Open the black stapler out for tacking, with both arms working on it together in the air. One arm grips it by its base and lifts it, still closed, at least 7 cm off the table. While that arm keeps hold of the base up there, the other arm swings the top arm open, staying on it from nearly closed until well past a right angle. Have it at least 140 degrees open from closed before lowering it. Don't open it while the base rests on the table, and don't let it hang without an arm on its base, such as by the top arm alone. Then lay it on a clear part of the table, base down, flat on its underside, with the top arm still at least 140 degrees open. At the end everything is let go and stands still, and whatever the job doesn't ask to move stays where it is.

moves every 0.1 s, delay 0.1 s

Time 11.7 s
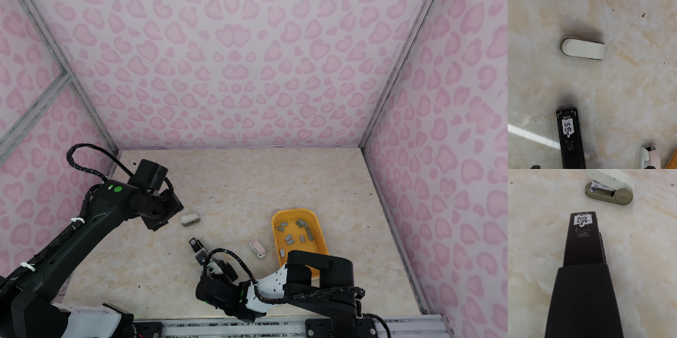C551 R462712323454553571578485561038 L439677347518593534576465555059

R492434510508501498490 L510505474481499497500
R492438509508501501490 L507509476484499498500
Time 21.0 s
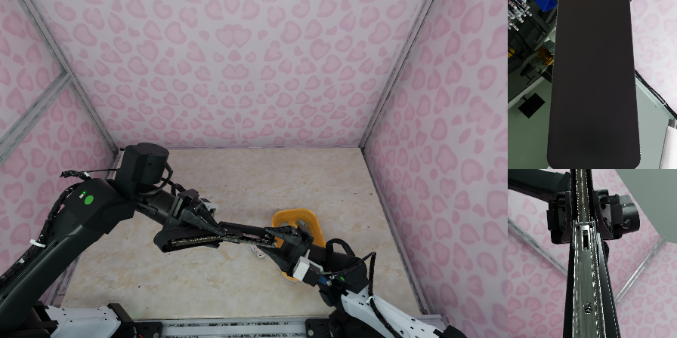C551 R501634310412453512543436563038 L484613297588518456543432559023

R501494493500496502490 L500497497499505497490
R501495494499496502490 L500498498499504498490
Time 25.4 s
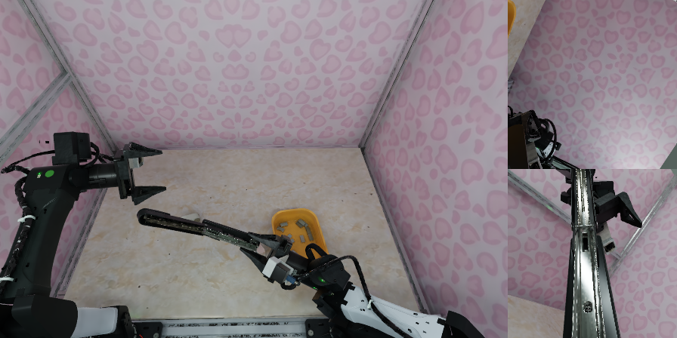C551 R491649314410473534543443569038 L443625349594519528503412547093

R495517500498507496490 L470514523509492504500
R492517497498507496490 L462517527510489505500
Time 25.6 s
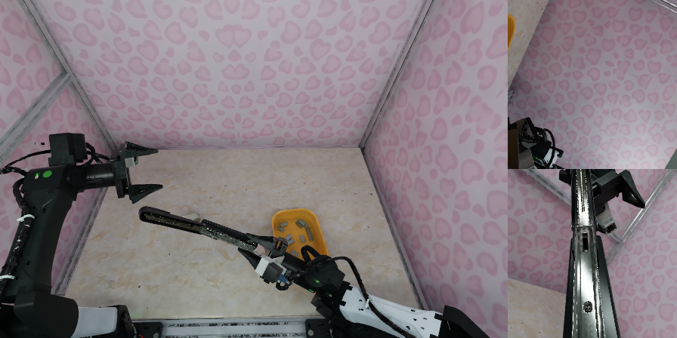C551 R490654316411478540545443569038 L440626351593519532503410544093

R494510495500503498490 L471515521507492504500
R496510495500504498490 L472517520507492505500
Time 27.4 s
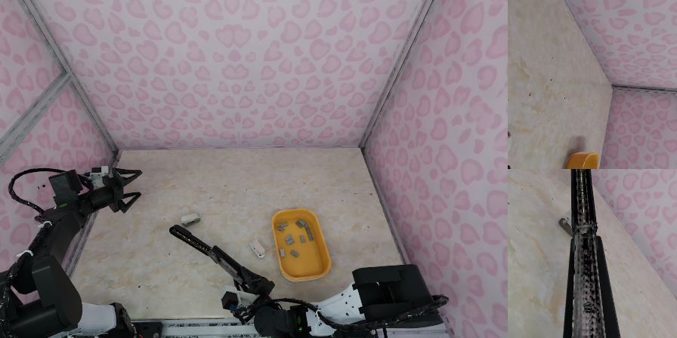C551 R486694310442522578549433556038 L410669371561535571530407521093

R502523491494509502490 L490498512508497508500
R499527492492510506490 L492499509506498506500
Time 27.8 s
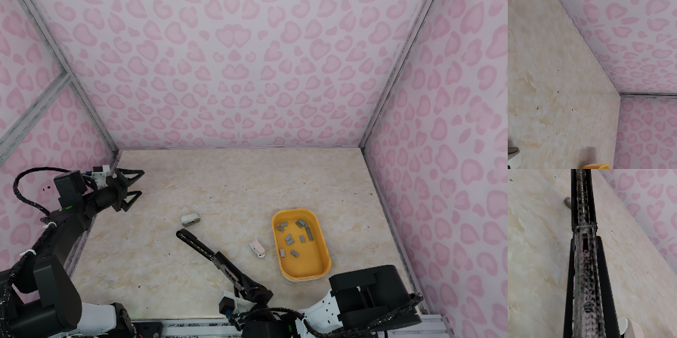C551 R487702307449527582553435554038 L409669373557535574535408517093

R500516501485512523490 L496503503501499503500
R498512501484513526490 L498503502
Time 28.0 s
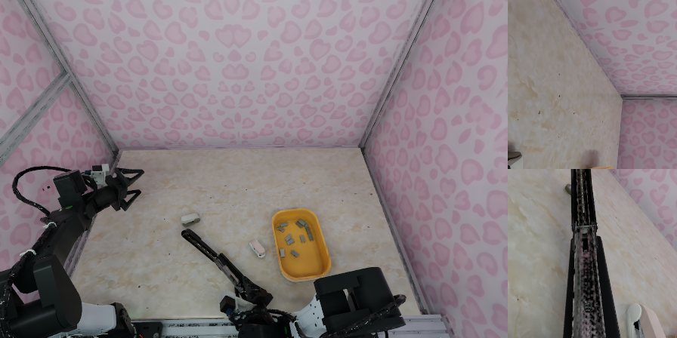C551 R487706307452529583559441555038 L408669374556535575537408515093

R498512501484514526490 L499503501
R501515502484514524490
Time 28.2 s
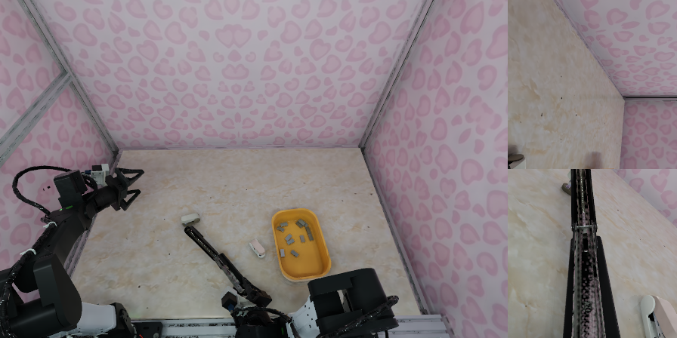C551 R486708307453529583568453555038 L408669374555536575538409515093

R504516503484514523490
R506517504485514522490
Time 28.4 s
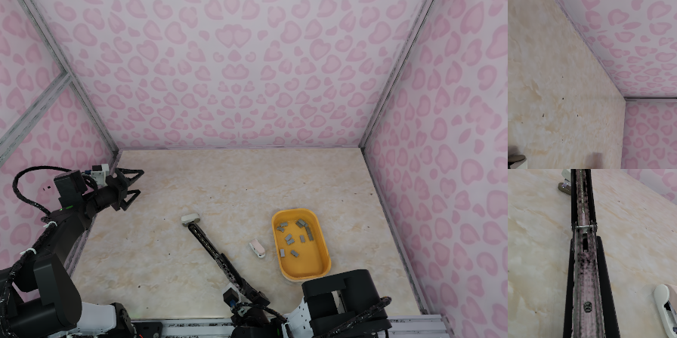C551 R485710307455531584576465554038 L408670374555536575538409516093

R506517504485514521490
R507517504485514521490
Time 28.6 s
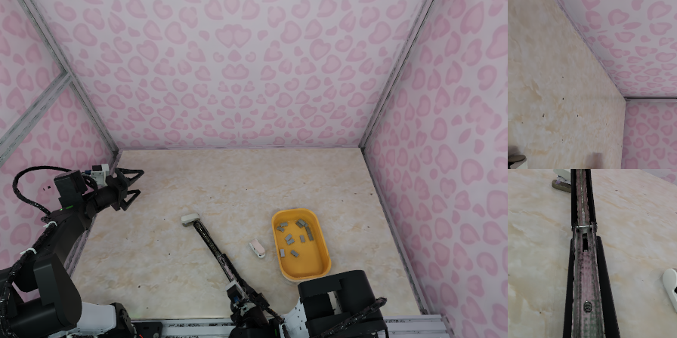C551 R485712307456533584583478552038 L408670374555536575538409516093

R508516504485513520490
R507514503488510514490
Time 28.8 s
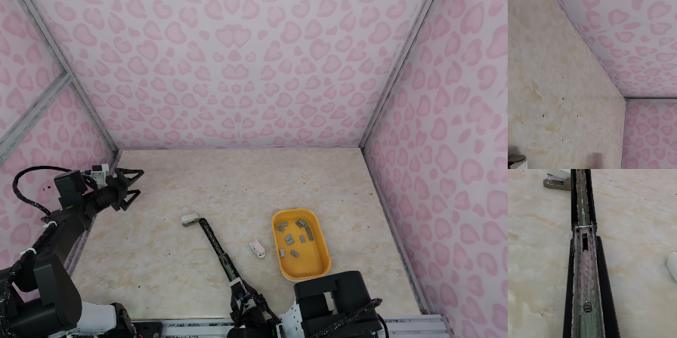C551 R485713308458534584588491547038 L408670374555536575538409516093

R506514502492506508490
R505515501495503503490
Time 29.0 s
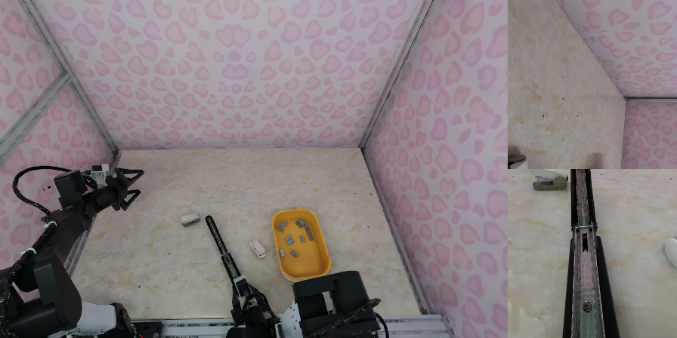C551 R486714308460535585590501543038 L408670374555536575538409516093

R504517500497501500490
R504513500
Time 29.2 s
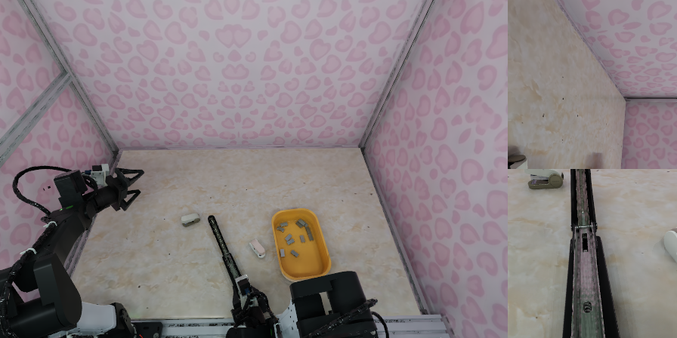C551 R486716308461535585591502541038 L408670374555536575538409516093

R502511500
R502510500
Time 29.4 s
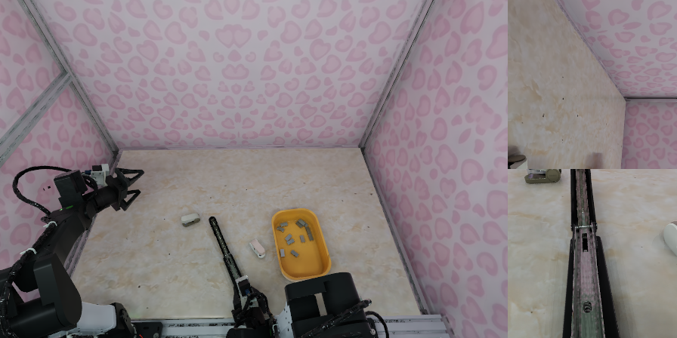C551 R487717308461536585591502541038 L408670374555536575538409516093

R503510500
R503509500
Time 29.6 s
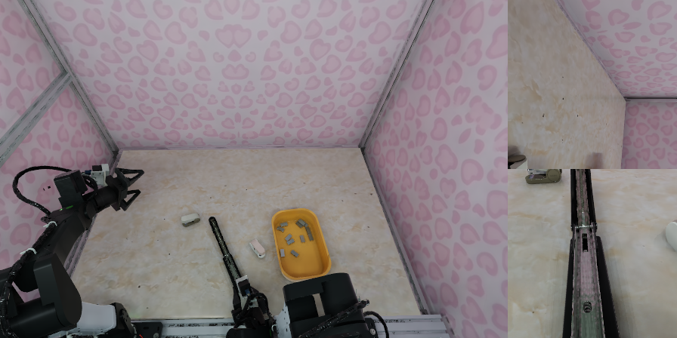C551 R486718308461536585591503541038 L408670374555536575538409516093

R503506500
R504506500
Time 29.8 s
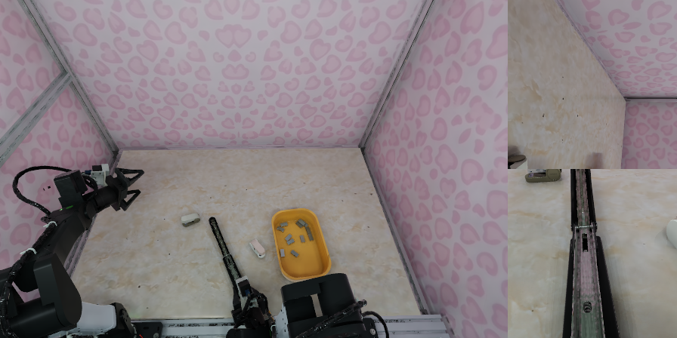C551 R486718308461536585591503541038 L408670374555536575538409516093

R504506500
R504506500
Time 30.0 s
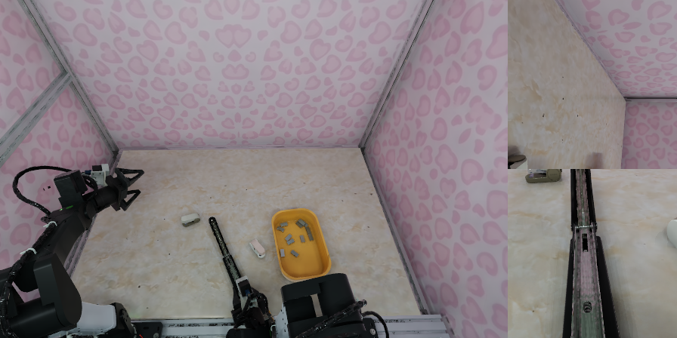C551 R486718308461535585591504541038 L408670374555536575538409516093

R504506500
R504506501
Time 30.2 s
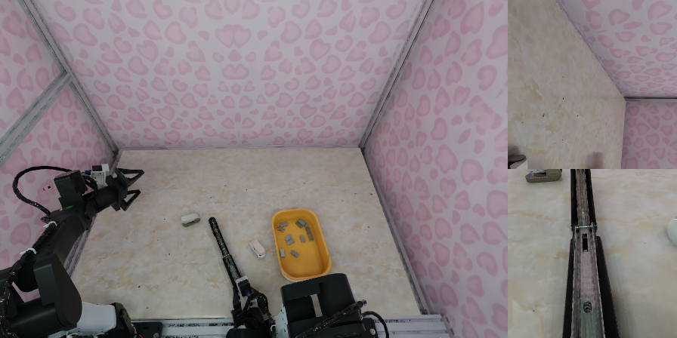C551 R486719308461536585591504541038 L408670374555536575538409516093

R504504501
R504504500
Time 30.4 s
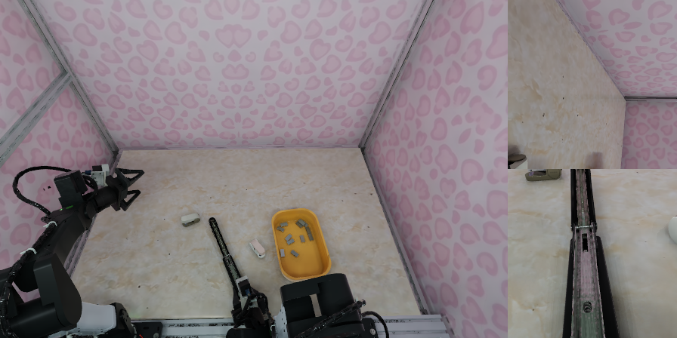C551 R486719308461536585591505541038 L408670374555536575538409516093

R504504500
R504504500
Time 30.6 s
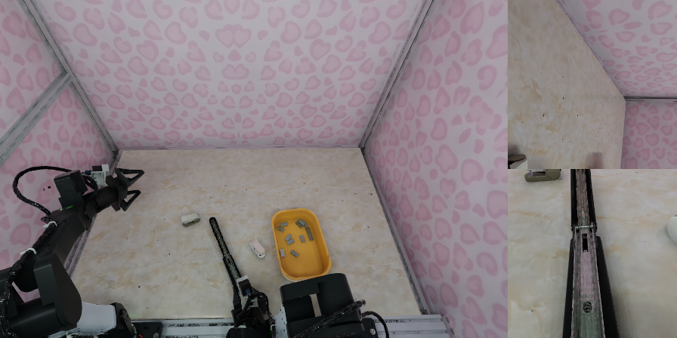C551 R486719309461536585591505540038 L408670374555536575538409516093

R503504500499499497490
R503503500499499497490
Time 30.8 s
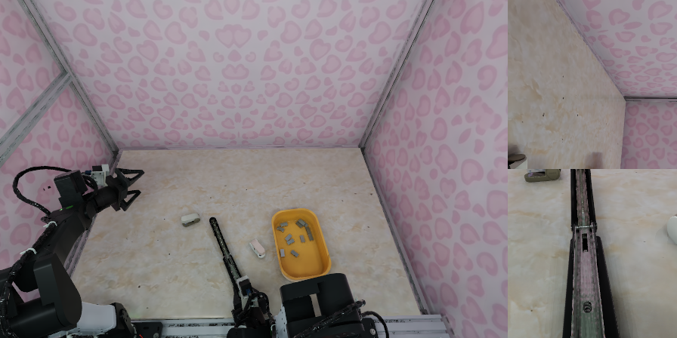C551 R486719309460536585591505540038 L408670374555536575538409516093

R503504500500499497490
R503503500500499497490
R503503500500499497490
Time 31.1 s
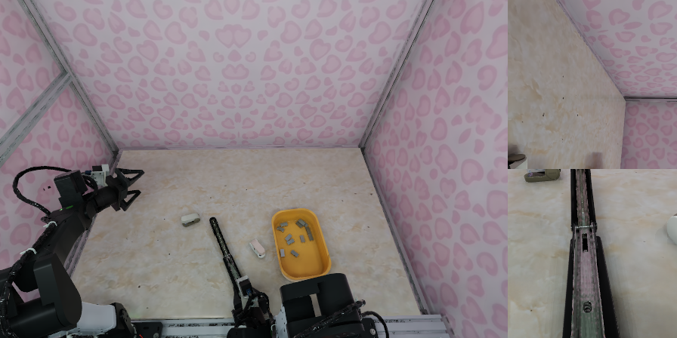C551 R487719309460536585591506540038 L408670374555536575538409516093

R502503500499499497490
R502503500
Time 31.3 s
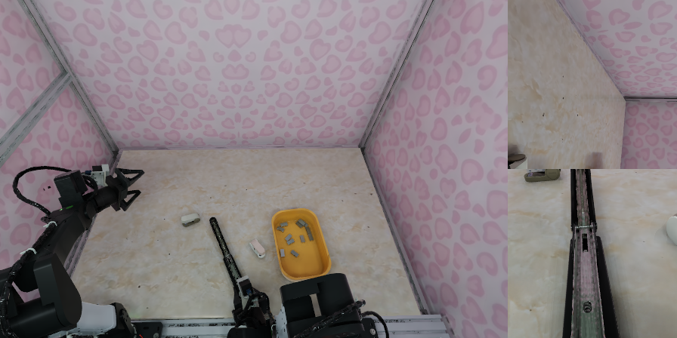C551 R487719309460536585591505541038 L408670374555536575538409516093

R502503499
R502503499
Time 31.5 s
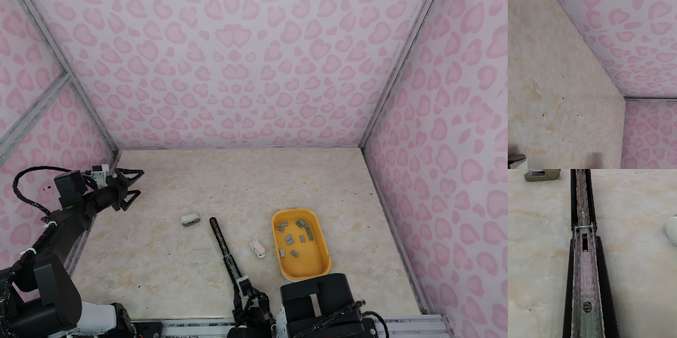C551 R487719309460536585591505541038 L408670374555536575538409516093

R502503499
R501503499
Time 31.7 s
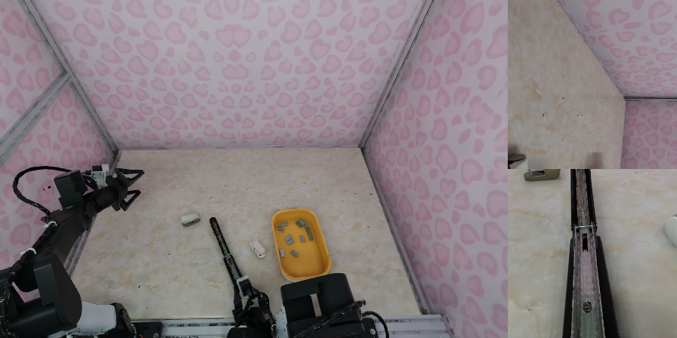C551 R487719309461536585591504541038 L408670374555536575538409516093

R501503499
R501503499
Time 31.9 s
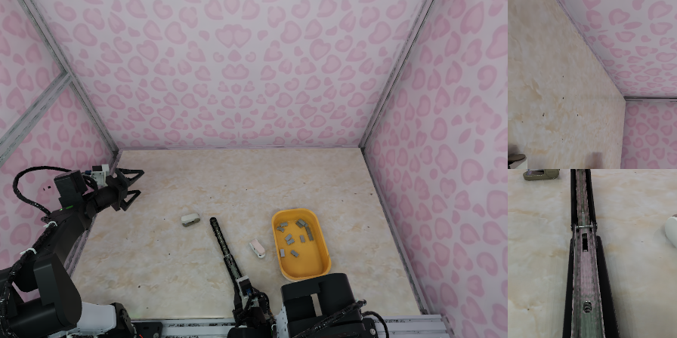C551 R487719309461536585591504541038 L408670374555536575538409516093

R501503499
R500503499
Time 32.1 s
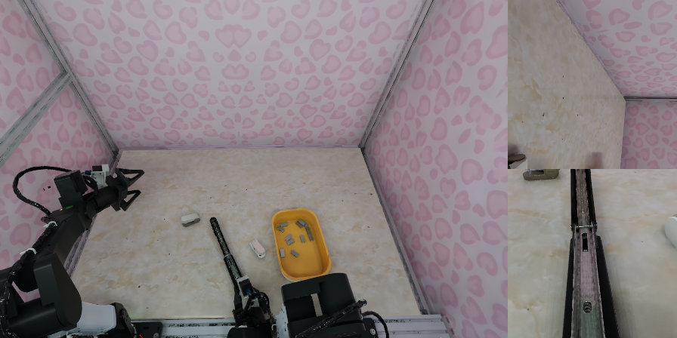C551 R487719309461536585591504541038 L408670374555536575538409516093

R500503499
R500502499500500499527
R500502499500500499527
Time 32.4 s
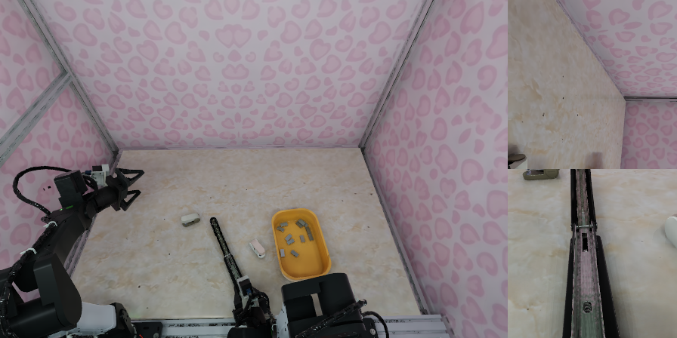C551 R487719309461537584591504541039 L408670374555536575538409516093

R501498496500500499524
R498490494501501503500
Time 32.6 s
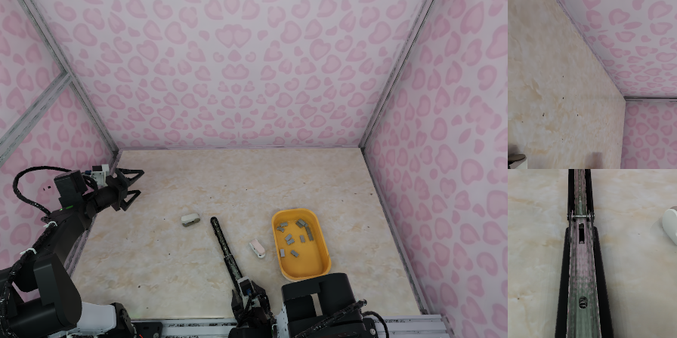C551 R489721309462539584591501541063 L408670374555536575538409516093

R500484489502500501500
R500479485
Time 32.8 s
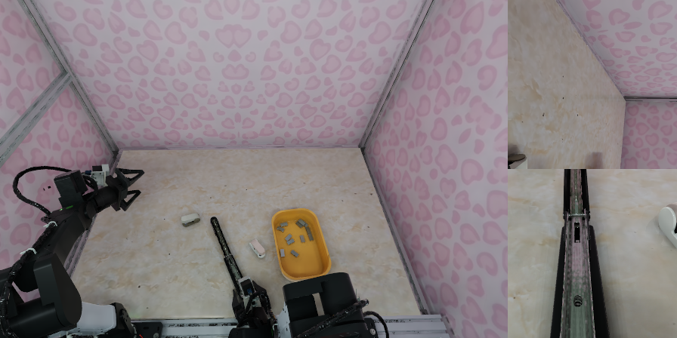C551 R490721308463540584591500541063 L408670374555536575538409516093

R499473482503501502500
R499468482503502504500
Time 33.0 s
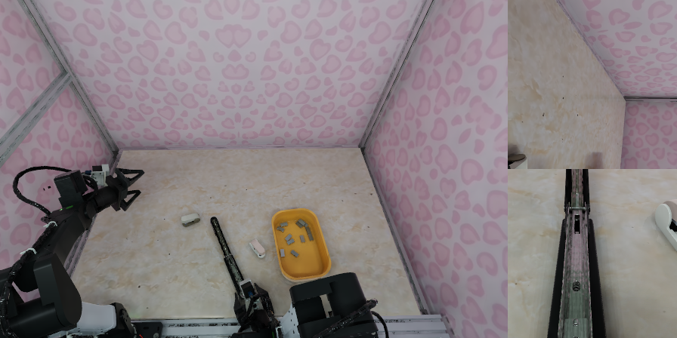C551 R491720306462542583590497543063 L408670374555536575538409516093

R501465483504503505500
R505464485506504504500
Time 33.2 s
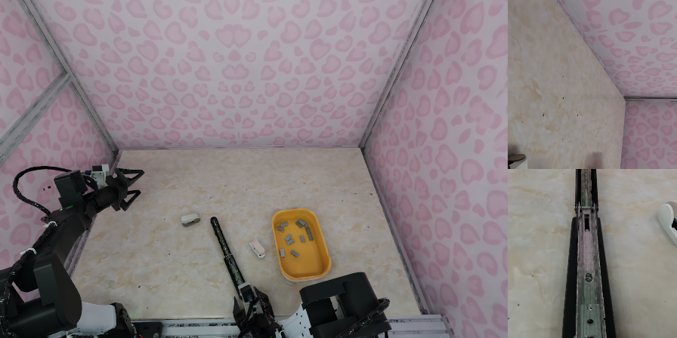C551 R491717302462544581590498543063 L408670374555536575538409516093

R507462486507504504500
R506460486507503505500
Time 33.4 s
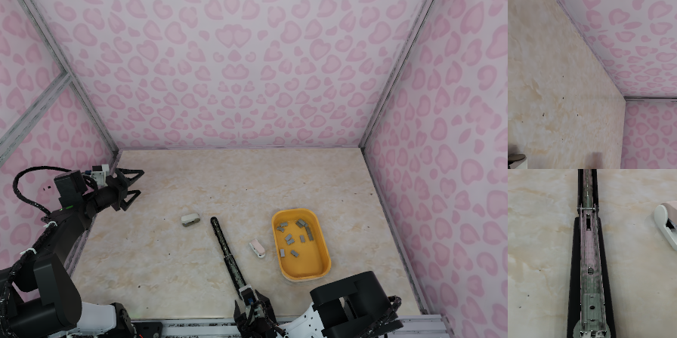C551 R492714299463545581590497543063 L408670374555536575538409516093

R504466492507503506500
R501473498507503506500
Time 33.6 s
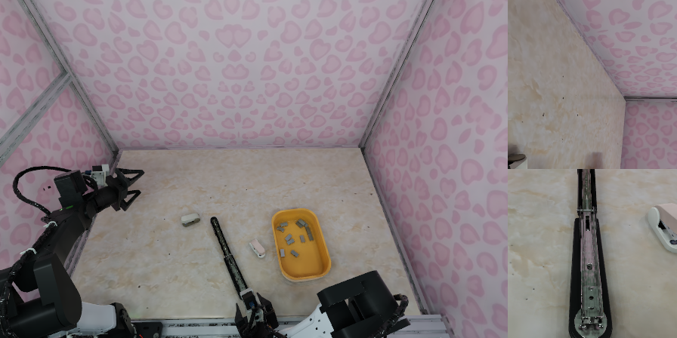C551 R493711296463545581590497543063 L408670374555536575538409516093

R497479502507502506500
R493480501507501507500
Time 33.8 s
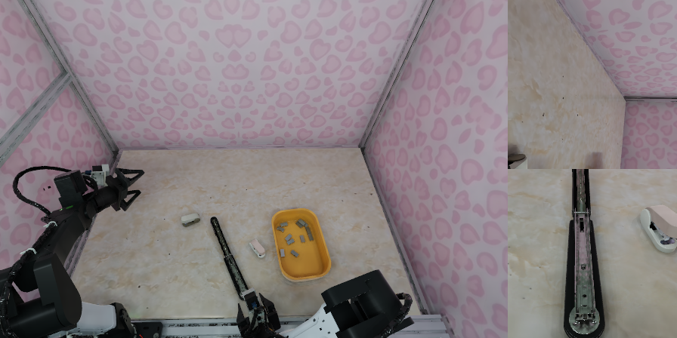C551 R495710296465545582591496541063 L408670374555536575538409516093

R490480499507500509500
R489480499506500509500
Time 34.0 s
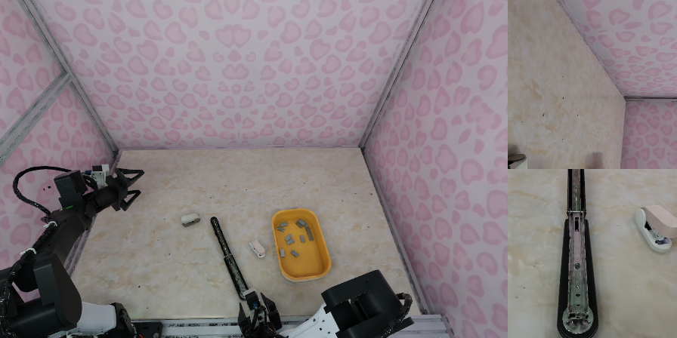C551 R495710297466545583591495540063 L408670374555536575538409516093

R489482499506500509500
R492485500505500507500
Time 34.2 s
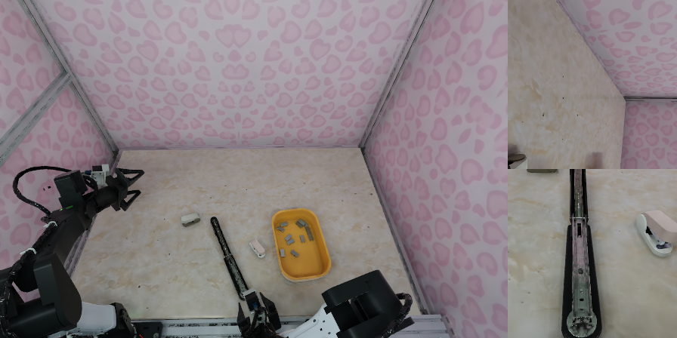C551 R494708296465542583591497540063 L408670374555536575538409516093

R495490500504500505500
R497494500502500503500
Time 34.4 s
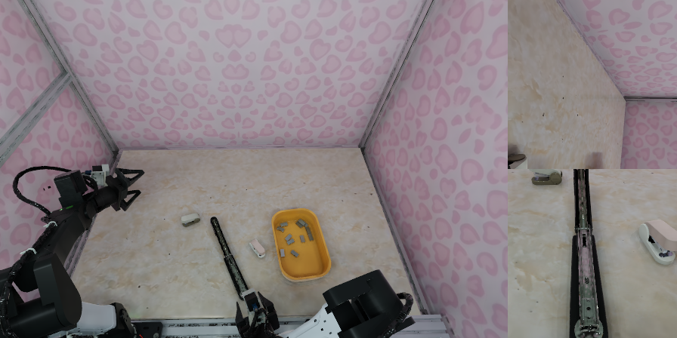C551 R493706296463539584591498540063 L408670374555536575538409516093

R498498500
hold
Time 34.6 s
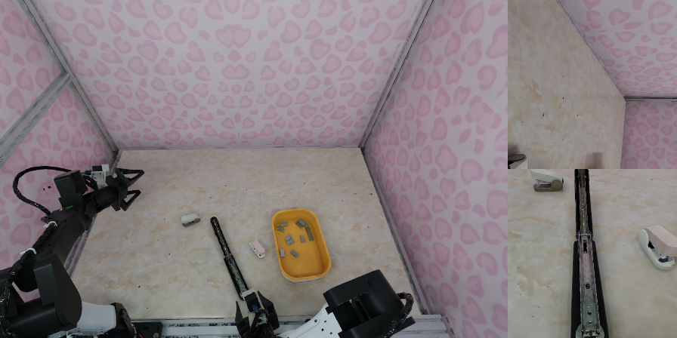C551 R493705297463537585591499540063 L408670374555536575538409516093

hold
hold
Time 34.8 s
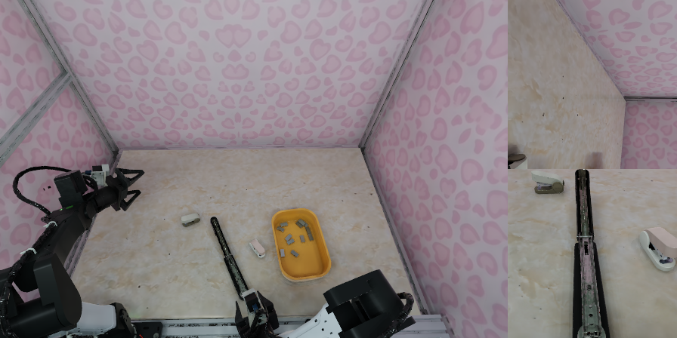C551 R493705297463537585592500540063 L408670374555536575538409516093

hold
hold
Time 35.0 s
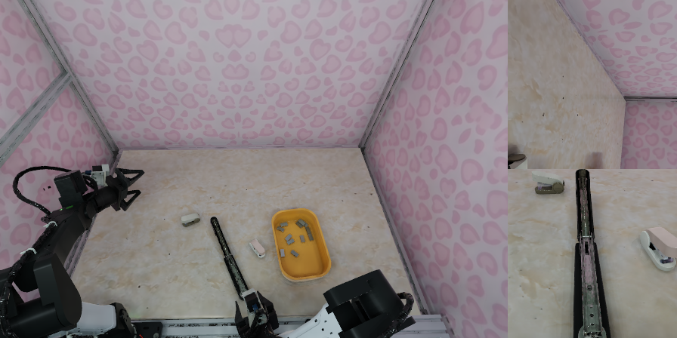C551 R493705296463537585592500540063 L408670374555536575538409516093

hold
hold
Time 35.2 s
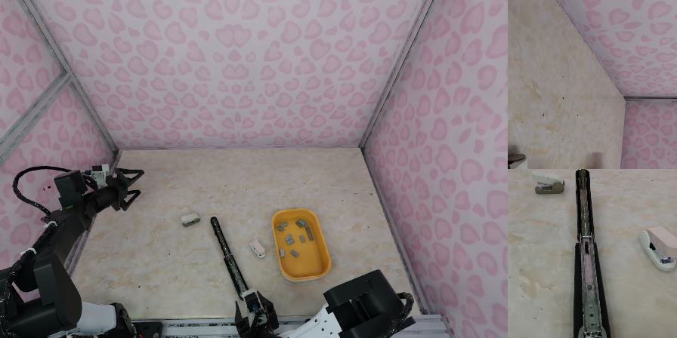C551 R493705296463537585592500540063 L408670374555536575538409516093

hold
hold
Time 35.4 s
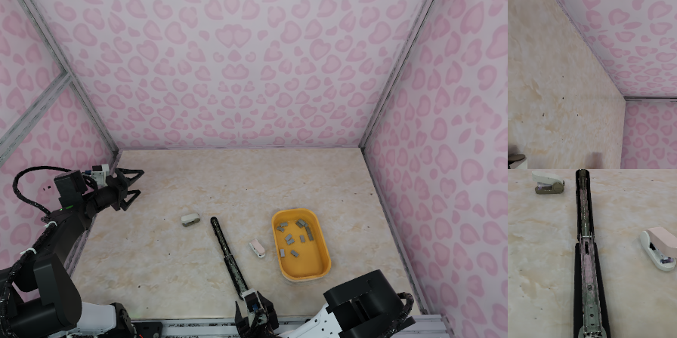C551 R493705296463537585592500540063 L408670374555536575538409516093

hold
hold
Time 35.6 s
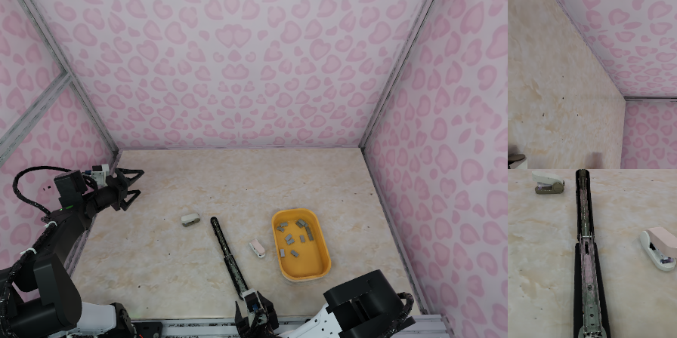C551 R493705296463537585592500540063 L408670374555536575538409516093

hold
hold
